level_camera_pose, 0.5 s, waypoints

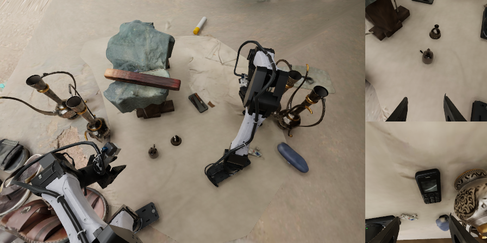R 335 728 496, 16 94 -30, 96 -7 29, 62. L -233 644 177, 49 70 52, 74 -2 -67, 45. Camera 823, 0 88 48, 100 0 0
R584682374516594470596493529062 L442661294549570552574498433045

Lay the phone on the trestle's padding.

R584685379516592465589502545062 L442661294549570552574499433045
